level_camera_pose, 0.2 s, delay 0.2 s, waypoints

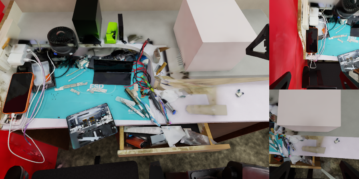R 325 243 247, -5 88 48, 100 1 9, 92. L -380 253 174, -4 90 44, 100 -1 10, 92. Camera 553, 4 88 47, 100 -5 0
R581561312495588548600501509092 L405563294496590544600499510092

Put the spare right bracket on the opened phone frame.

L410570296500591541600503495083
